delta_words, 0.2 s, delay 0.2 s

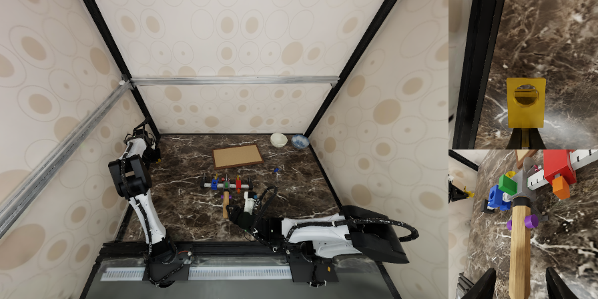R 40 706 219, -54 56 63, 72 70 0, 52. L -419 737 516, -6 97 22, 96 -1 28, 7. Camera 799, 0 77 63, 100 0 0

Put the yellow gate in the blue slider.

R right 2 down 9 near 14 tipaway 0 L right 26 up 24 near 22 tipaway 1 cw 1 tipleft 1 close 7
